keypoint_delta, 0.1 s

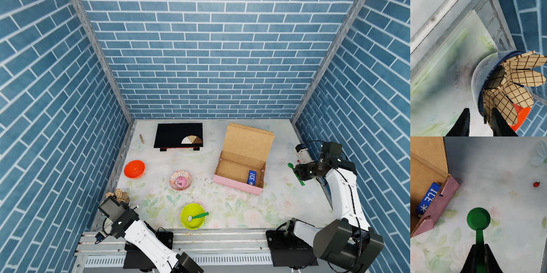R 428 709 389, -13 88 45, 96 1 27, 11. L -356 814 237, -42 82 39, -63 -57 52, 27. Camera 889, 1 77 64, 100 -1 0

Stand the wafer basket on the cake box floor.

R500500500510500503490500497 L499498501499500497493496503
